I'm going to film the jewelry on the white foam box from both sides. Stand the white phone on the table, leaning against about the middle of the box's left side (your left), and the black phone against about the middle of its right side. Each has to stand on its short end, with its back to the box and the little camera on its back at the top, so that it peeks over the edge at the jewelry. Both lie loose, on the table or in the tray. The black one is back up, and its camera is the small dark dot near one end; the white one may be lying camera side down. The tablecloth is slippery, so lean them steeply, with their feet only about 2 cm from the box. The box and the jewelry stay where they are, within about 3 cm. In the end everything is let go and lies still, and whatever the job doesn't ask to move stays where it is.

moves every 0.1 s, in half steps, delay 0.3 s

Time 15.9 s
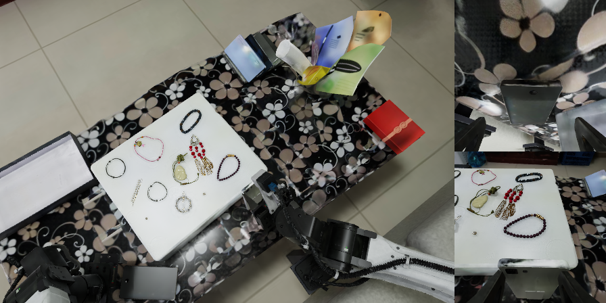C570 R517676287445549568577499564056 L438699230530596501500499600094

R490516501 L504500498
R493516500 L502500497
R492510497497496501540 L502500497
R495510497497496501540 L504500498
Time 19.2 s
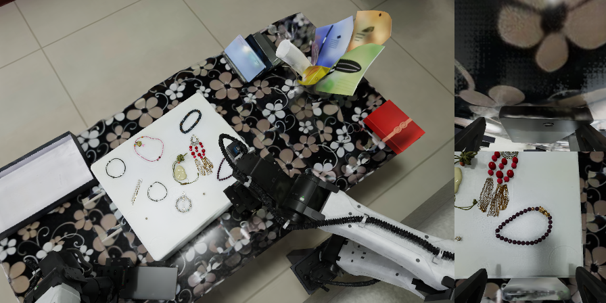C570 R511678293467585542577498564094 L441710227533594498498502600094

R516516482487500490500 L492502509
R515514483489500491500 L492502509
R514512485489500491500 L492502509
R515512488491502492500 L492502509
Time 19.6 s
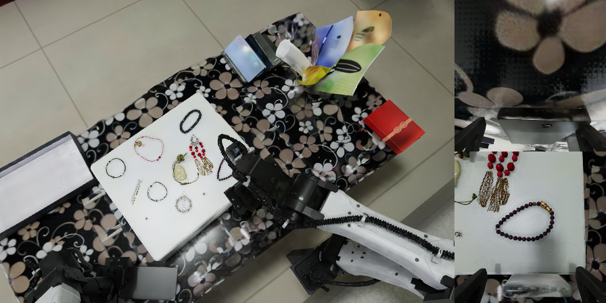C570 R512679292468586539576499565094 L441710228533595499498502600094

R515512488491502492500 L493502507
R515512488491502492500 L493502507
R515512488492502490500 L493502507
R515512488492502490500 L493502507
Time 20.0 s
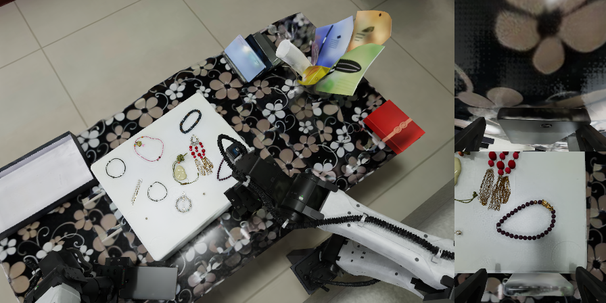C570 R512679291469587538576499565094 L441710228532595499498502600094

R515512488492500490500 L493502507
R515512488491500492500 L492502505
R515510488491500492500 L492502505
R515510488492500490500 L493502503
R515510488494500491500 L495502504
R515512488494500491500 L495502504
R515512488492500490500 L494502501
R514512485491500492500 L494502501
R520516482493500493500 L494502501
R529522480494500494500 L496502502
R529522480495500492460 L494502501501502503460
R528522482495500492460 L496502500501502503460
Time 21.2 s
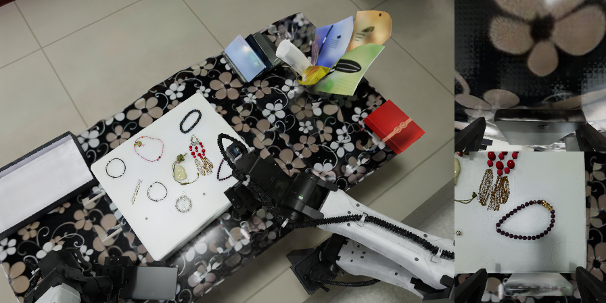C570 R512679291469587538577499564094 L440710228532595500498501600094

R524522484494500491460 L499500497500502500460
R522524483494500491460 L500500496497502501460
R522522483494500491460 L500500496497502501460
R522524483494500491460 L500500496497502501460
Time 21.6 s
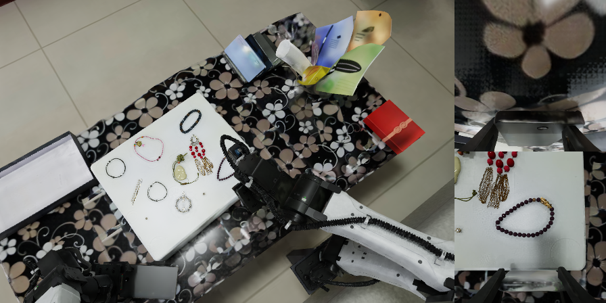C570 R513679291468587538577500564056 L440710229531595502497499600065

R523506479493498493490 L497484493499502502490
R523490474493496493490 L495468492500504504490
R522454464491486495490 L496446488506510513490
R518418459490478496490 L497422482511516523490
R506394459493468500490 L499412478513520529490
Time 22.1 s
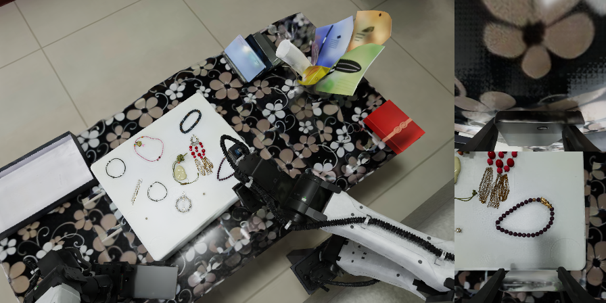C570 R513679291468587538577500564056 L440710229531595502497499600065

R502396459494462499490 L511422471509522527490
R510424457493460493490 L521446462501522517490
R504438460492456490490 L529456461498524518490
R493442465490452489490 L530452467501526522490
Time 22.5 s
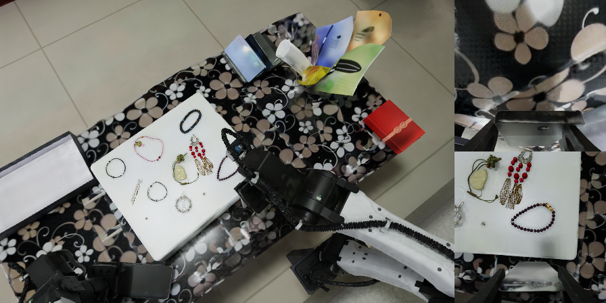C570 R512666288463586534571502571056 L436701230518598510501490599065

R489460472490460489490 L526456474502524520490
R476462478493458493490 L525454478502522523490
R465466481493454493490 L526456481501522524490
R465468485494458494490 L525460483500522523490
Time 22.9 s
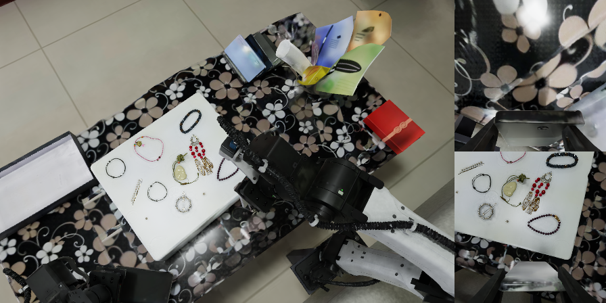C570 R509652286457586527556502583056 L438695228507599513510486598065

R452470489497460498490 L525458487502520523490
R446476488497460498490 L523460489501518524490
R435474491496460500490 L527460491503518525490
R425480489494460501490 L528458494505518526490
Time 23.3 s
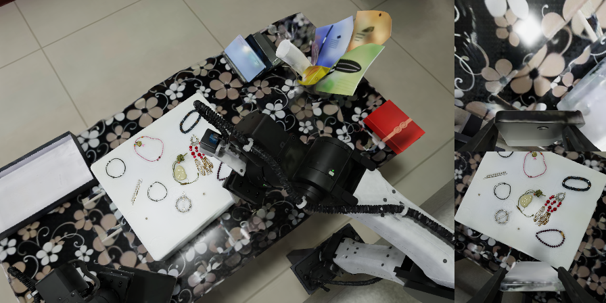C570 R502645286453586519541502591056 L441689229497598518521483596065

R422484482495462504490 L525458497505514526490
R420488477495462504490 L524460499506512525490
R443494470493468503490 L516470493503506521490
R440496468492470505490 L513470494506504520490
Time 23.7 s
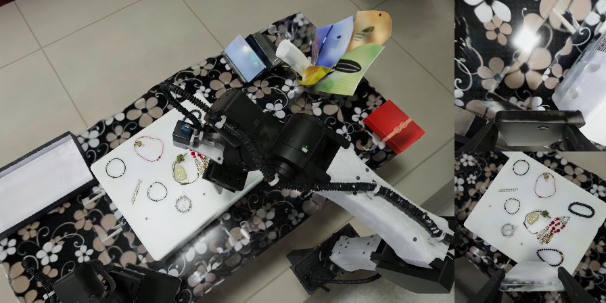C570 R491640290449585513527501596056 L446684231489597523533482593065

R435496464492468505490 L515470498507504523490
R415492462493466507490 L521468504509508527490
R436498463492472505490 L513472501510504522490
R441504454490472505490 L506474501511502523490
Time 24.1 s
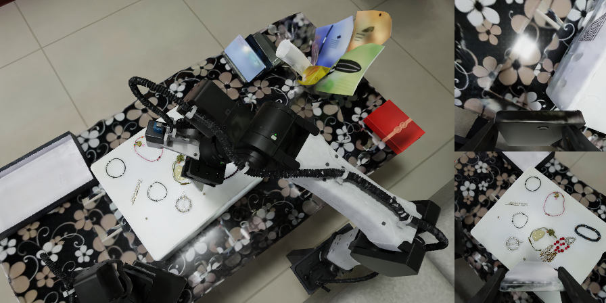C570 R480639290445583507515502599056 L450680232483595527541482590065

R438504448491470506490 L506474506514502527490
R420498443491466511490 L512470515517508529490
R437502449490470508490 L503470514517504525490
R439508446490468508490 L496468518521502527490
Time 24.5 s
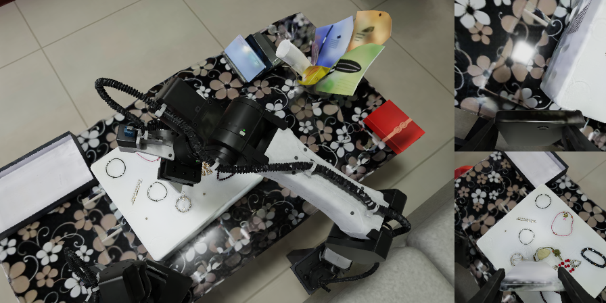C570 R468638288441581500504503600056 L455678233478593530547483586065

R438510440489466510490 L497470524524502529490
R423506431490462513490 L507470530527506533490
R419518422489458514490 L507468535530506535490
R420526420491456515490 L505466538532504536490
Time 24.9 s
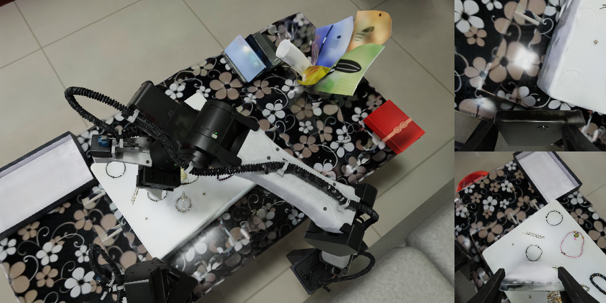C570 R458638284438578492492504600056 L459678234473590534554486583065

R432528427491458515490 L498464537533502534490
R430534438493456519490 L499462539534502533490
R429540444494456522490 L501462540536502534490
R433542449496456521490 L502462539534502533490
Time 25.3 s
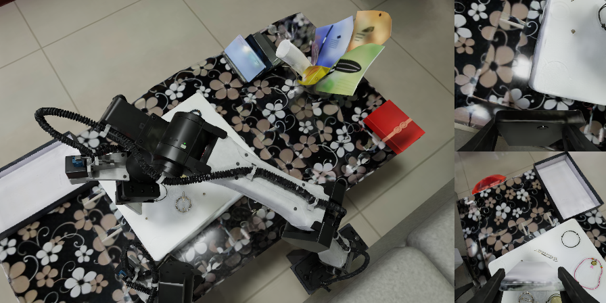C570 R447642276437575479476507597056 L465679237466585541564489576065

R440558456496458518490 L505462538534502533490
R449574461497458517490 L505464538532500532490
R454580467497460517490 L506466539532500532490
R468564468494466513490 L497466531528496527490
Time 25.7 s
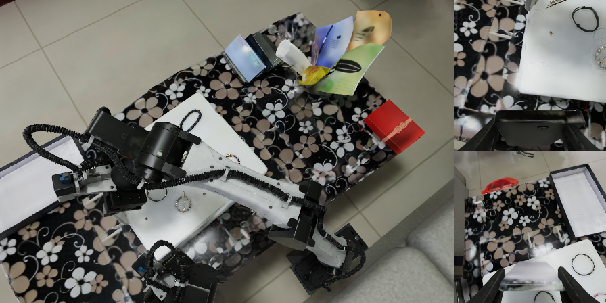C570 R438649271437571468461506592056 L469679241460577550571491570065

R475564475495472511490 L497466531529496525490
R482560480494474510490 L500464531529496525490
R487560483495476509490 L504468531526498526490
R487552483495478509490 L504468528526498523490
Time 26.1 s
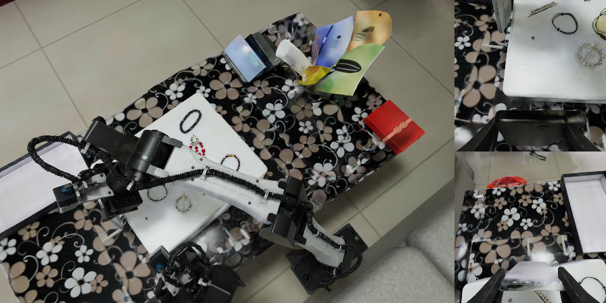C570 R433660270438568461448503586056 L472679244455569557575495566065

R492548483494482506490 L497464524525496520490
R495546485492484505490 L494466522523496519490
R498542487492486502490 L491468523522496518490
R500540488492488502490 L491472523520496517490
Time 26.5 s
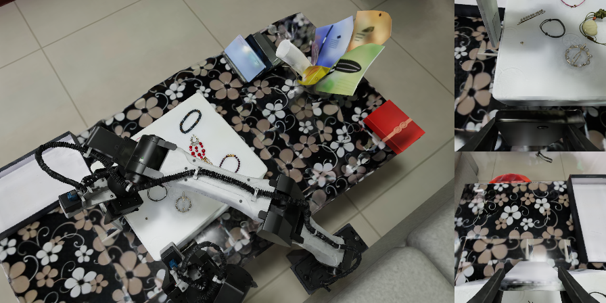C570 R431666269439567457442500582056 L475680247452563561578499563065

R502540489492490502490 L492472521520496517490
R505542489490490501490 L492472521519498519490
R505534489490490501490 L493472519517500518490
R502518489491490504490 L492470516517498518490
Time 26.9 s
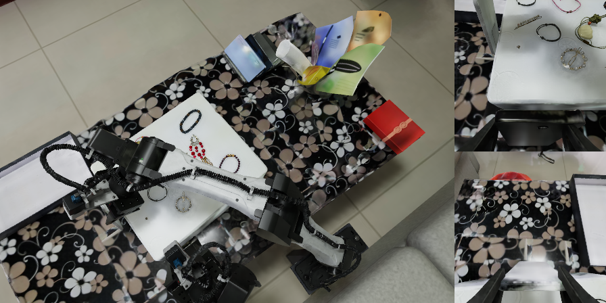C570 R431670269440566456440498580056 L476680248450559563578499563065

R501512487491490504490 L491466515517498515490
R504514486490490501490 L490466513515496514490
R505516484490492501490 L489466510513496513490
R505516484491492499490 L488466509513496513490
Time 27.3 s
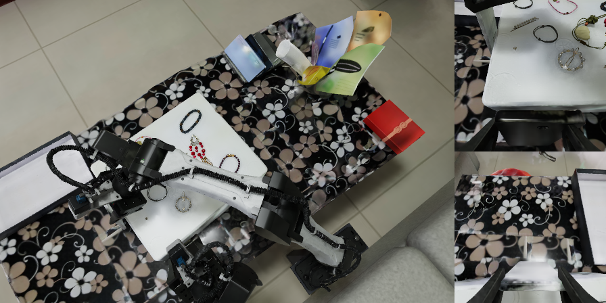C570 R431673270440566455439498579056 L476681250449557565579500562065

R505516484491492499490 L488466509513496513490
R505514484491492499490 L488466509513496513490
R505514484491492499490 L488466509513496513490
R505514484489492498490 L488466509514496511490
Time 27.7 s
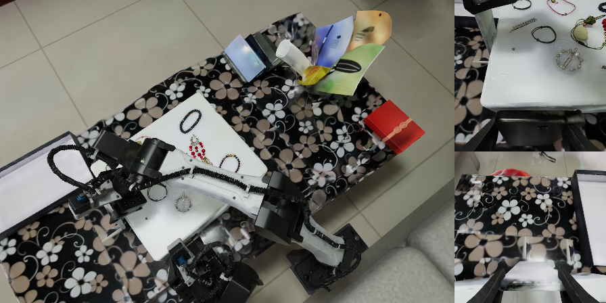C570 R431673270440566455439498579056 L476681250449556565579500561065

R505514484489492498490 L488466509514496511490
R505514484491494499490 L488466509514496511490
R506516487492494497490 L488466509514496511490
R505516489492494497490 L488466509514496511490
R505512489492494497490 L489470507513496510490
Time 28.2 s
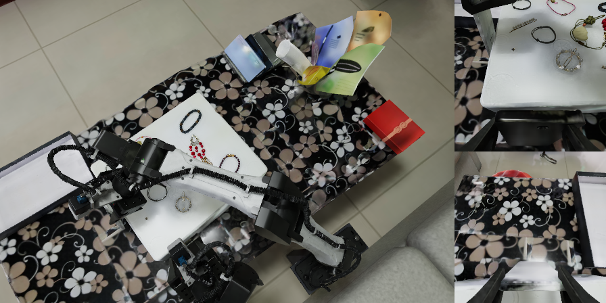C570 R431673269440565454438498578056 L476681250449556565579500561065

R505512489492496497490 L488472504513494510490
R505512489492496497490 L488472504513494510490
R505512489492496497490 L488472504511496509490
R505512489492496497490 L491474504511496509490
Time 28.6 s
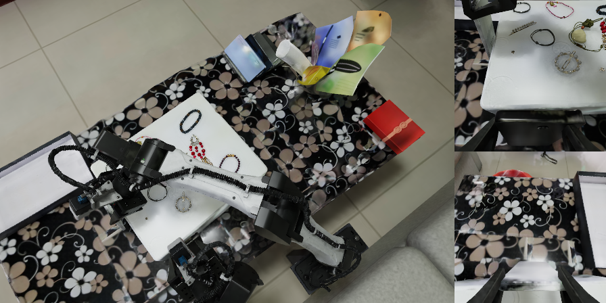C570 R431674269440565454438498578056 L476680250449555566579500561065

R505512489492496497490 L491474504511496509490
R504512490492496497490 L491474504511496509490
R503512492494496499490 L491474504512496507490
R500510496 L491474504512496507490
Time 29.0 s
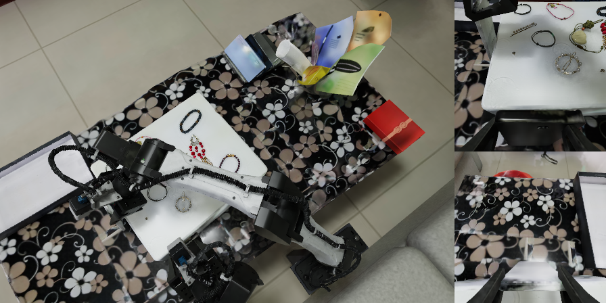C570 R431674269440565453437498578056 L476680250448555566579501561065

R502508497 L491474504512496507490
R501508498 L491474504512496507490
R501508498 L491474504511496509490
R501508498 L491478504510496506490
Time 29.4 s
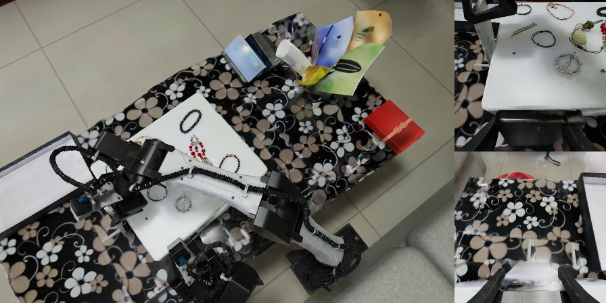C570 R431674268441564451436500577056 L476680250448554566579501561065

R500508500 L493482503507498504490
R500508500 L496484502505498503490
R500506500 L494486501505498503490
R500506500 L494486501505498503490
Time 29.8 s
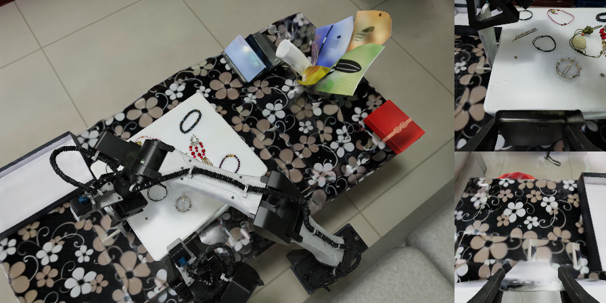C570 R431674268441564451436501577056 L475679251446552567578501562065

R506506509 L490490508
R512508515497500501490 L487494513503498502490
R516508519 L483498516503498499490
R514504516 L485498512
R506496509 L491504511
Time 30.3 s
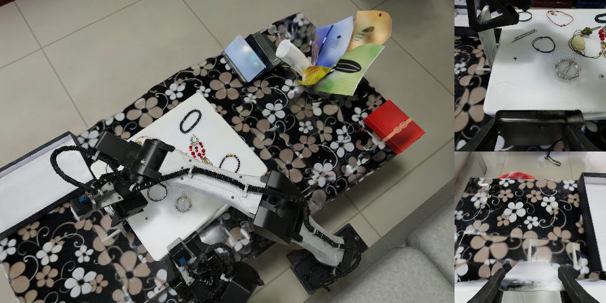C570 R432674268441564450436501577056 L475679251446551567579501562065

R504496500501498506490 L497510512
R504500498 L495514511
R504498498 L496516510
R506500499 L499516509
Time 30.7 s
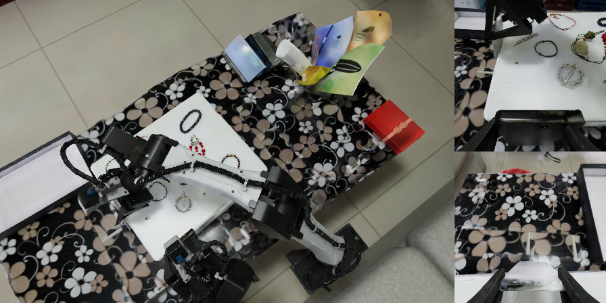C570 R434678271441564450437503578056 L473679252445550567578501563065

R508500498 L502512508
R510498499 L500508507
R513498498 L500504507
R513498498503502495490 L500504504
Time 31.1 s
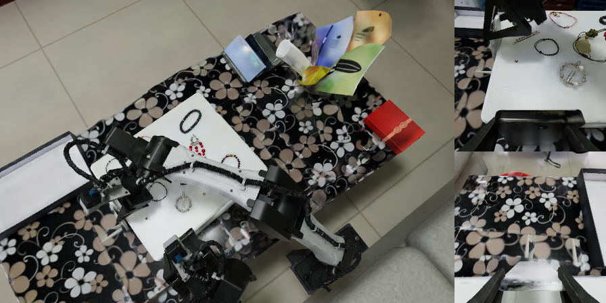C570 R433678271440561449436501577056 L473681253445550567578501563065

R513498498503502495490 L500504504
R513498498503502495490 L500504504
R514498500503502495490 L500504504
R513498498503502495490 L500504504
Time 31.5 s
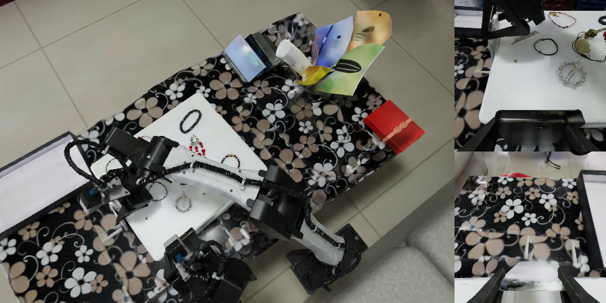C570 R432679271439560448435501576056 L473681253446550568578500562065

R514498500501502494490 L500504504
R514498500504502493490 L500504504
R513498498504502493490 L500502504
R514498500504502493490
R514498500504502493490
R514498500504502493490
